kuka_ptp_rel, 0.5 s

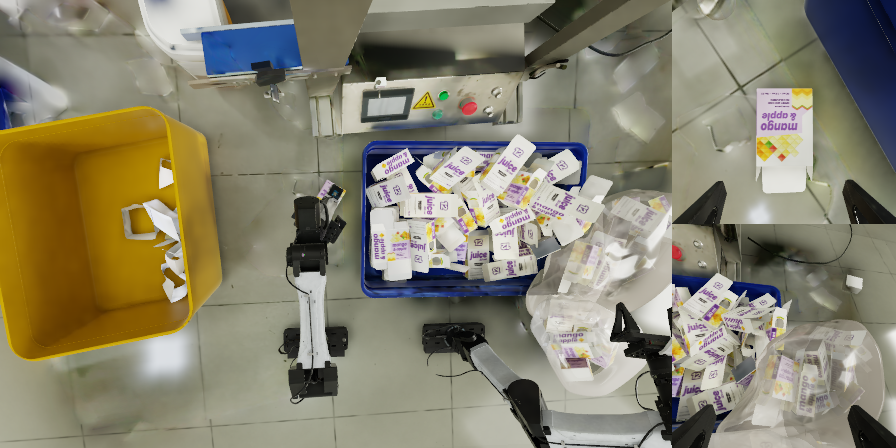R joints -66 89 123 -88 -37 -55, 218 -459 415, 75 -18 -64, -6 -98 20, 95. L joints 2 103 79 -47 13 30, 409 198 121, 34 -21 -92, -51 -86 1, 85. Camera 476 221 1063, -11 -6 -99, 0 -100 6

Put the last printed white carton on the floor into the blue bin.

L: PTP_REL {A1 -0.95, A2 5.23, A3 -2.47, A4 7.68, A5 -0.29, A6 -0.89}
L: GRIP(85.3)
